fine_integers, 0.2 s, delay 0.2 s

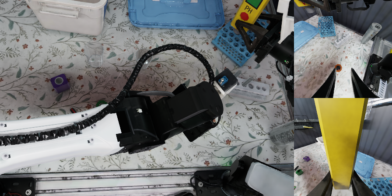R 351 -291 250, 74 66 -11, 66 -75 -3, 35. L 166 -192 185, 38 -69 -62, -85 -52 6, 33. Camera -1 3 694, 34 -12 -93, -4 -99 11
35133,-29087,24982,-19057,-6955,-16930,3487,16635,-19238,18460,21634,-11733,10067,3328

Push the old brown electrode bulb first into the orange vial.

35136,-29176,24949,-19103,-6877,-16871,0,17246,-18304,15115,26054,-12315,5819,3370
